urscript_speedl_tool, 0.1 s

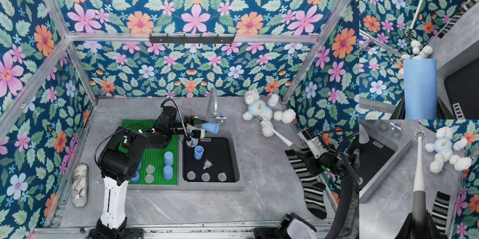R 441 607 350, -18 69 70, 87 -23 44, 19. L 123 687 524, 97 15 18, -1 78 -63, 38. Camera 856, 1 77 63, 100 -1 0

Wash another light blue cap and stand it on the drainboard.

speedl(in_tool([0.000, 0.000, 0.000, -0.02, -0.02, 0.02]), a=5) # right
rq_move(255) # right
speedl(in_tool([0.000, 0.000, 0.000, 0.00, 0.00, 0.00]), a=5) # left
rq_move(181) # left
